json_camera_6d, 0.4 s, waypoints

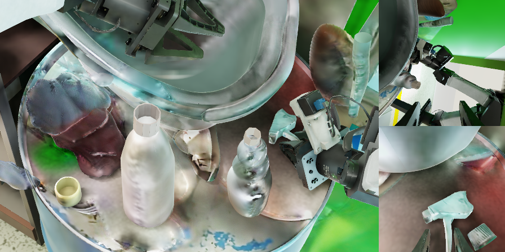R 174 28 935, -51 -26 82, 81 -47 35, 31. L 21 -111 712, 88 33 35, 48 -48 -74, 50. Camera 784, 10 -58 -81
{"right": {"position": [0.174, 0.028, 0.935], "rotation": [-0.292, -0.843, -0.452, 0.808, -0.470, 0.355], "gripper": 0.031}, "left": {"position": [0.021, -0.111, 0.712], "rotation": [0.074, -0.815, 0.575, 0.478, -0.477, -0.737], "gripper": 0.050}}

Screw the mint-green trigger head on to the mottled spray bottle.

{"right": {"position": [0.180, 0.023, 0.936], "rotation": [-0.301, -0.842, -0.449, 0.818, -0.469, 0.331], "gripper": 0.031}, "left": {"position": [0.021, -0.111, 0.712], "rotation": [0.076, -0.814, 0.576, 0.477, -0.477, -0.738], "gripper": 0.050}}
